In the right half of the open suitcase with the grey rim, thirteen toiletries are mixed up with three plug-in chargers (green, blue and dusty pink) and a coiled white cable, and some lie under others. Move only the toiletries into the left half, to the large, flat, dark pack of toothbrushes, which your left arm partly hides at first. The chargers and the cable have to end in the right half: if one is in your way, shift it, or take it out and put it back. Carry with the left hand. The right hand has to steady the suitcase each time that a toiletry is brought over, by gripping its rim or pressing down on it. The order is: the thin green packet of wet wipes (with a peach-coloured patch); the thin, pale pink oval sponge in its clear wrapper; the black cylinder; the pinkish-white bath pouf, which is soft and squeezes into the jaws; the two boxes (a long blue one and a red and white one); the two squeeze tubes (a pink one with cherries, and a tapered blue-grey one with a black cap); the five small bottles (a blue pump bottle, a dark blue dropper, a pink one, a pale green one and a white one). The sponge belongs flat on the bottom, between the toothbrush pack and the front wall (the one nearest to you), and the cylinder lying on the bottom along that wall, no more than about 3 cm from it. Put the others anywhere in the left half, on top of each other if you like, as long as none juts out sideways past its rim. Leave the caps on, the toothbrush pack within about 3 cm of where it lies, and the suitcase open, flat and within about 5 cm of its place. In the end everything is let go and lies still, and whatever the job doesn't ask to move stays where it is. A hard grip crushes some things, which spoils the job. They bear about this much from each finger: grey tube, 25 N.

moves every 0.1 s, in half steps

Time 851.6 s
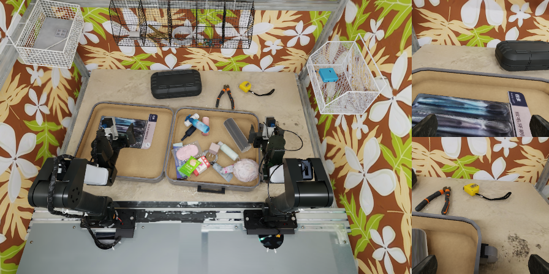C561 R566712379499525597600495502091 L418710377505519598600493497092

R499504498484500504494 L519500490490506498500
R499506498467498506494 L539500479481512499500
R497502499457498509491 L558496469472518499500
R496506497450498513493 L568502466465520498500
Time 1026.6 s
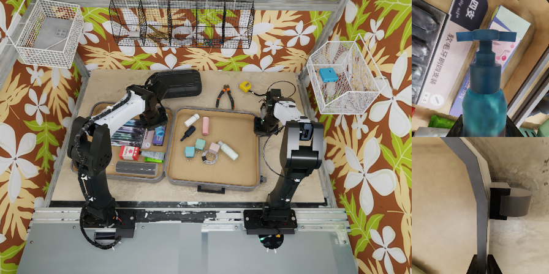C561 R564729375485599507598515491009 L453719379505599513594491533034

L420478499513536507490
L422478499513536507490
L421480497513536507490
L421480497513536507490
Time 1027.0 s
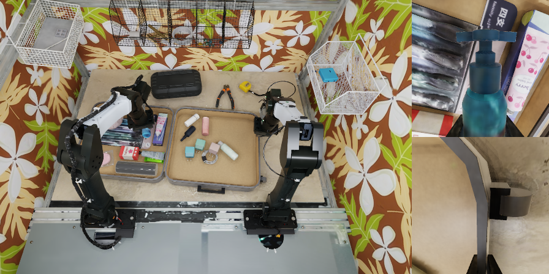C561 R564729375485599507598515491009 L440720378504599512598494518034

L421480497514536509490
L422480499512536510490
L424484498512536510490
L424490498512538510490
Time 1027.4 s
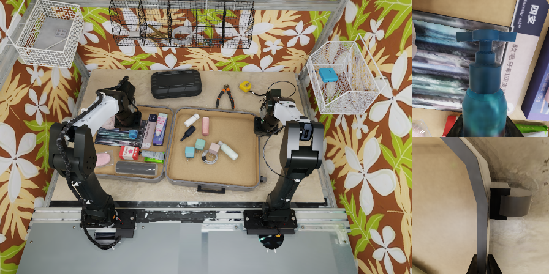C561 R564729375485599507598515491009 L429720377502599512600497505034

L446488497510528506490
L466502500512522505490
L480512504513514502490
L483522502513510502490
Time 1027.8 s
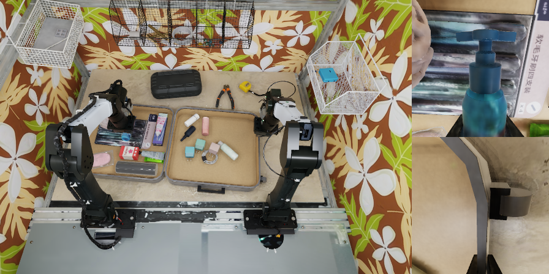C561 R564729375485599507598515491009 L422725375501599511600499493034

L489518506512506501490
L493514513513502500490
L497510515512502501490
L497512511509500500490
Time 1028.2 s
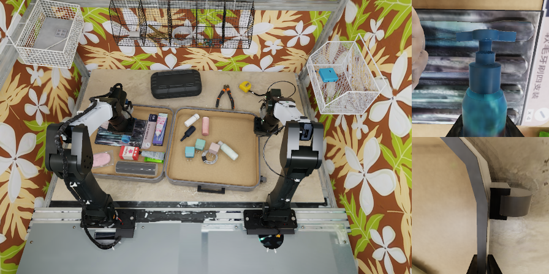C561 R564729375485599507598515491009 L421728376502599513600500491034

L498514508507500501490
L497520504
L498522501
L499518503
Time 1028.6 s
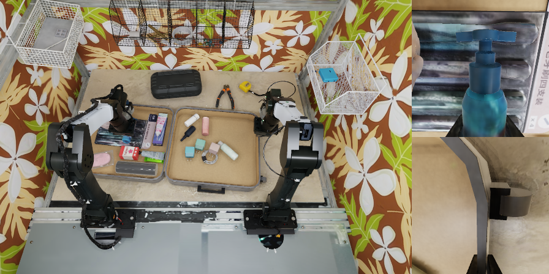C561 R564729375485599507598515491009 L421730376502599514600500490034

L499512503
L499506503506498499490
L498504501
hold
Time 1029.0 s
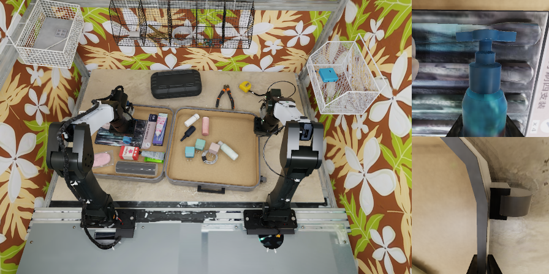C561 R564729375485599507598515491009 L421731376502599514600500490034

hold
hold
hold
L499494503
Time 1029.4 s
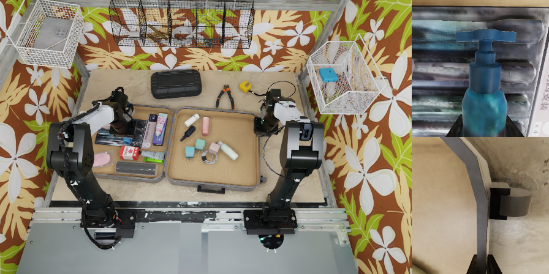C561 R564729375485599507598515491009 L421732376502599514600500490034

L498492505
L499492503
L499492503
L498492501
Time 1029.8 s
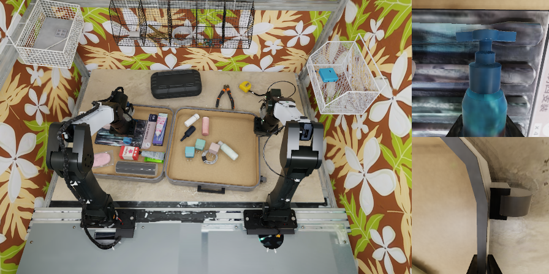C561 R564729375485599507598515491009 L421732376502599515600500490034

L498492501
L498494501
hold
hold
